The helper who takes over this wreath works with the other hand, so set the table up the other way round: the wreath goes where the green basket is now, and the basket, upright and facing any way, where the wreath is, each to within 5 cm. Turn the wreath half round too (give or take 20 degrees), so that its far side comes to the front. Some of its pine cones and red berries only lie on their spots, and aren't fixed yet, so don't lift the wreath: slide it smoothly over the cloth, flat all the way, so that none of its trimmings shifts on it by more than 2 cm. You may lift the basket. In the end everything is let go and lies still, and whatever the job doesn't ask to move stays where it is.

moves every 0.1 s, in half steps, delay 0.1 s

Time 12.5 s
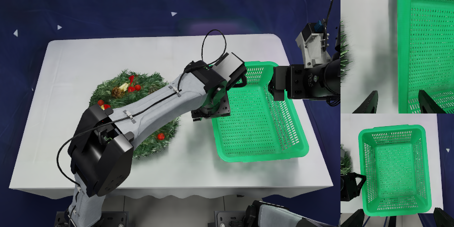C564 R568613322499590543600502500092 L531658329520596520597478507055

L504460502514494495500
L504464502512496495500
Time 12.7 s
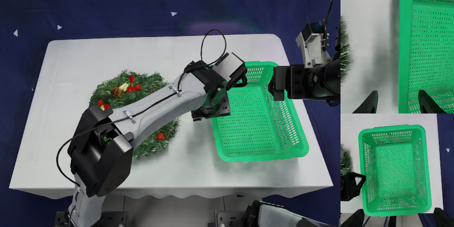C564 R568613322499590543600502500092 L531658329520596521597478508055

L502472500508498496500
L500488502
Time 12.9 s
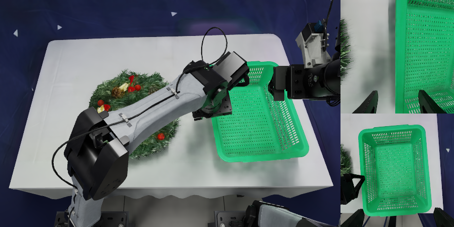C564 R568613322499590543600502500092 L531654329521595525597476508055

hold
hold
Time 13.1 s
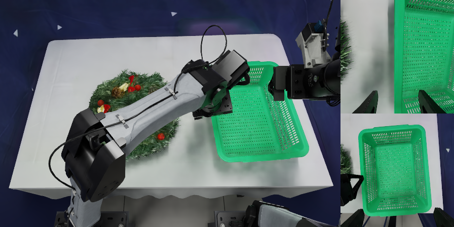C564 R568613322499590543600502500092 L531653330522594526596475509055

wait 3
L506518506
L511532511500502500500
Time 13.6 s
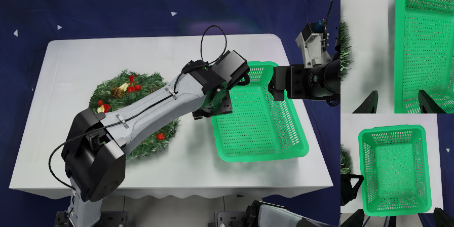C564 R568613322499590543600502500092 L531653330522594526596475509055

L515560517
L515588521494504504500
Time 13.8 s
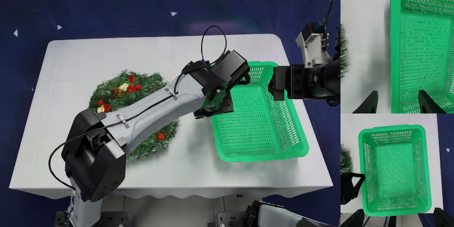C564 R568613322499590543600502500092 L533654331524593528596472508055

L511602519492504508500
L507606516491504511500
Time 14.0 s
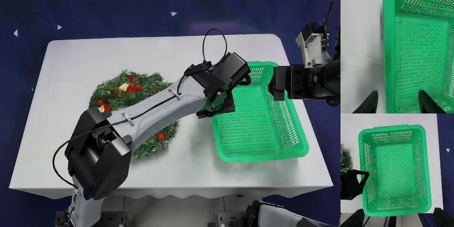C564 R568613322499590543600502500092 L535658333526592529595471508055

L503582510492504508500
L500562508494504506500
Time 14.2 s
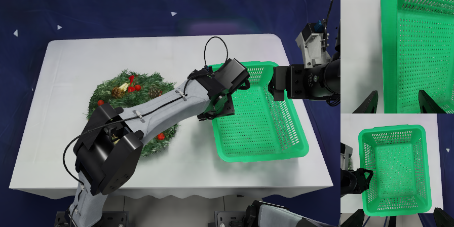C564 R568613322499590543600502500092 L536664334524593528596472508055

L496544504494504506460
L496538504494504506460
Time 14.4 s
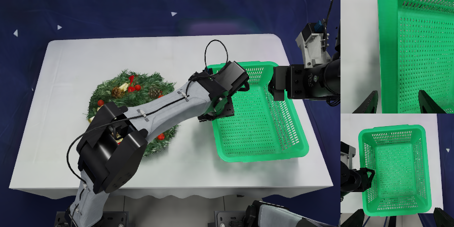C564 R568613322499590543600502500092 L537666334525593529596472507044

L494536502492504506467
L494536502492504506485
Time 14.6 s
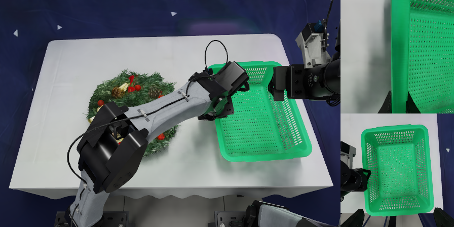C564 R568613322499590543600502500092 L537666334525593529596472507015

L494534502492504506486
L494534502492504506486
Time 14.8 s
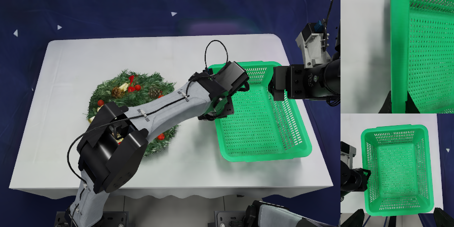C564 R568613322499590543600502500092 L537666334525593529596472507014

L496534502494504506486
L494534500494502506490
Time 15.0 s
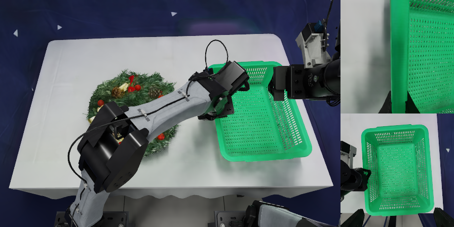C564 R568613322499590543600502500092 L537667335525593529596472507014

L494534500492502506490
L494534500492502506490
L494532500494502506490
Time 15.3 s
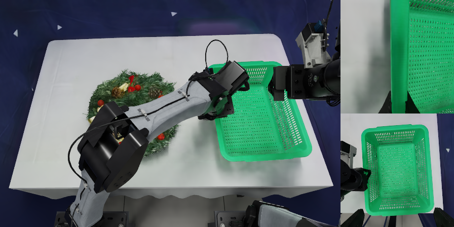C564 R568613322499590543600502500092 L537667335525593528596472506014

L494516498492502506490
L492500498492502506490
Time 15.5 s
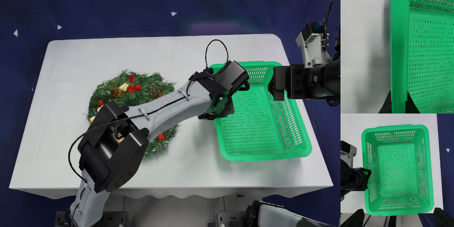C564 R568613322499590543600502500092 L537667335525593528596472506014

L496454500494500504490
L496412500
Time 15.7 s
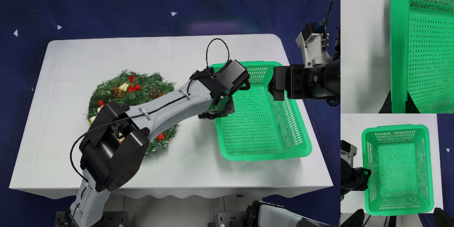C564 R568613322499590543600502500092 L537666335523593527596474506014

L492370504
L493342514506498492490
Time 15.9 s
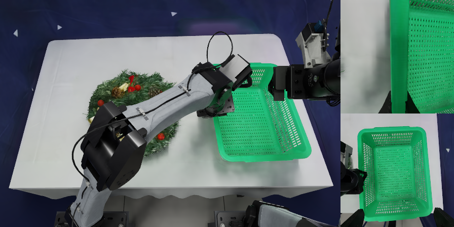C564 R568613322499590543600502500092 L534660332517596522598481507014

L459346516509494485490
L421368514511488483490
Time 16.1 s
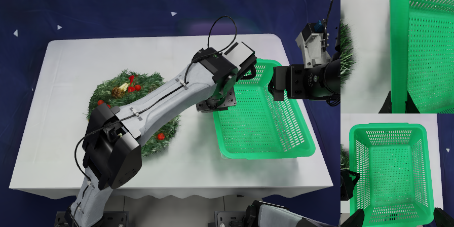C564 R568613322499590543600502500092 L532650332516596522598482507014

L372406501507486488490
L349420490509484487490
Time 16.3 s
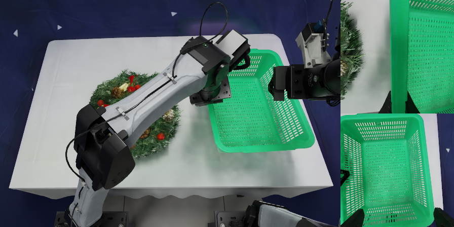C564 R568613322499590543600502500092 L525645334516596523598481511014

L347430484509486487490
L353440484509488487490
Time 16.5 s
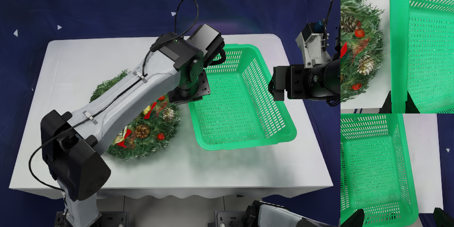C564 R568613322499590543600502500092 L510641333514596524597482517014

L355450482507490488490
L357456484509490489490
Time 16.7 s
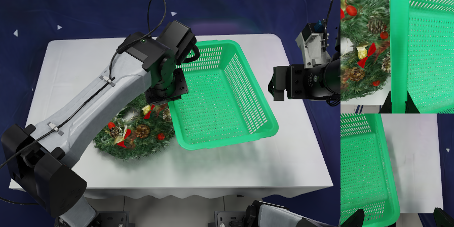C564 R568613322499590543600502500092 L497639332513596525596481522014

R478508509500492500500 L357456482509490489490
R457516518498484500500 L359458482509492489490
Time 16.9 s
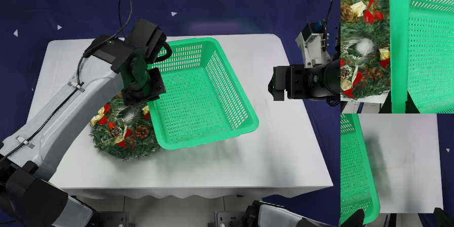C564 R568613322499590543600502500092 L483637331512596526594481527014

R416534537496466500500 L359460478507494490490
R389548550494456498500 L360464475508496492490
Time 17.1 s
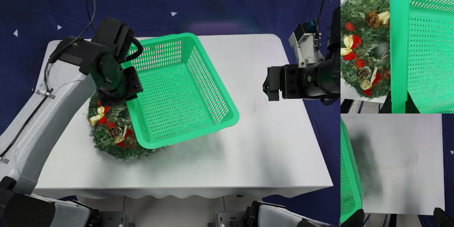C564 R563614324496590543600502506092 L469636331511596527592480533014

R369560557492448496500 L365466477508498492490
R367564557492448496500 L367466477510498491490
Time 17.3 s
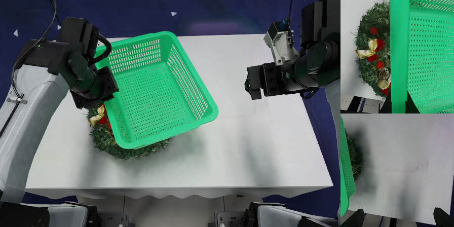C564 R553618328490591541598502520092 L455634329510596527590480539014

R367562555494446494500 L369468479510500491490
R367562555494444494500 L371466481512502493490
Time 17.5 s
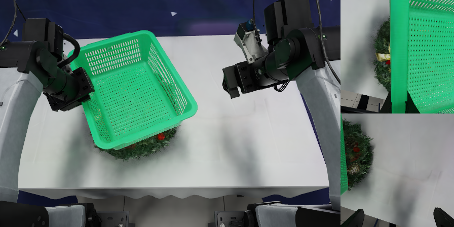C564 R541623333484592537594502534092 L441634327509596527588480544014

R365558555496442494500 L371462485514502493490
R361548562500440496500 L370458497516502495490
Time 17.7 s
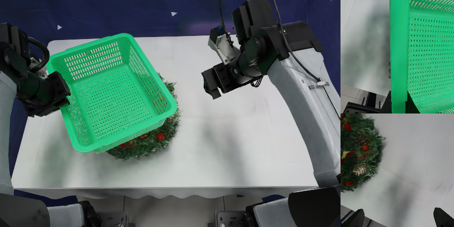C564 R530630337481593530588502548092 L428633324508596526585480548014

R355532566506438500500 L384462504516504495490
R351530568506436502500 L396464506516504497490
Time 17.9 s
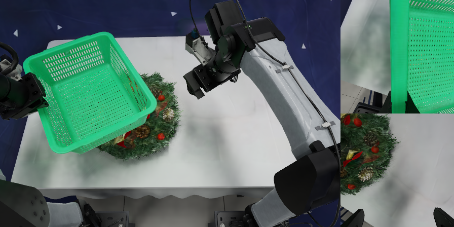C564 R520636342479595524580502560092 L415632323508596526583479552014

R349532566504434502500 L430466508516508497490
R349536564504434502500 L454466510518508497490
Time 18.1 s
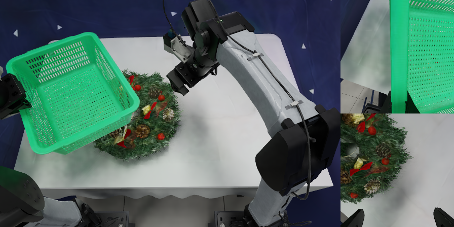C564 R508640348476595521569502572092 L406632322507596527582479553014

R351544558508434504500 L485468513516508495490
R351548558514434507500 L501468514516506495490
